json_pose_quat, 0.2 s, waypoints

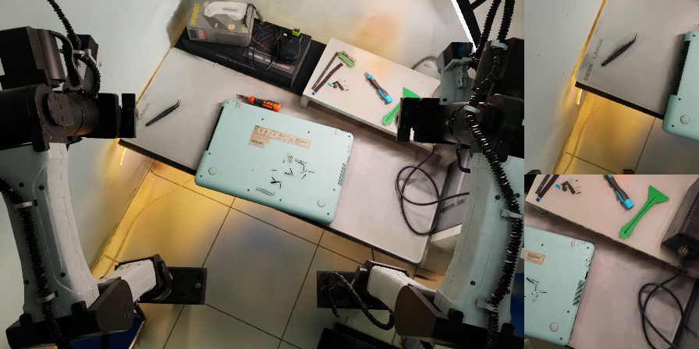R 277 -271 314, 48 1 -88, 0 -100 -1, 94. L 269 275 314, 46 0 -89, 0 -100 0, 94. Camera -15 10 892, 31 0 -95, 3 -100 1
{"right": {"position": [0.277, -0.271, 0.314], "rotation": [0.004, -0.970, 0.002, -0.245], "gripper": 0.094}, "left": {"position": [0.269, 0.275, 0.314], "rotation": [0.001, 0.971, 0.000, 0.238], "gripper": 0.094}}

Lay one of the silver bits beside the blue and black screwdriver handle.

{"right": {"position": [0.276, -0.264, 0.308], "rotation": [0.011, -0.972, 0.004, -0.236], "gripper": 0.054}}
